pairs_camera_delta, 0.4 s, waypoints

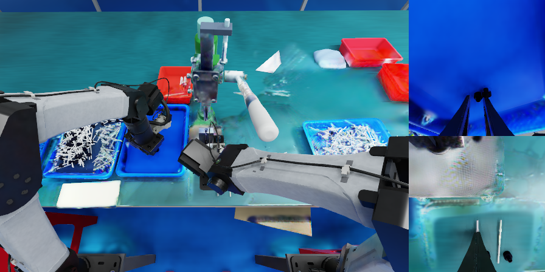R 40 127 581, 2 22 98, 100 -1 -2, 2. L -179 48 627, -1 54 84, 85 46 -28, 24. Camera 580, 0 -51 -86

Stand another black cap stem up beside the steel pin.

R: position x=+2 y=+0 z=+0 rotation rx=+0.4 ry=-0.3 rz=+0.2 grip=-2 | L: position x=+0 y=-1 z=+3 rotation rx=-0.3 ry=-0.4 rz=+0.3 grip=-1
